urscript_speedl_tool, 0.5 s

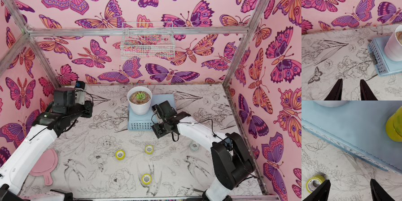R 52 795 468, -20 89 41, 86 -5 51, 68. L -286 634 500, 13 60 79, 99 0 -16, 30. Camera 892, 0 77 63, 100 0 0

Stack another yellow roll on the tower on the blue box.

speedl(in_tool([-0.047, -0.091, 0.030, 0.13, 0.01, -0.14]), a=5) # right
rq_move(66) # right
speedl(in_tool([0.000, 0.000, 0.000, 0.00, 0.00, 0.00]), a=5) # left
rq_move(171) # left
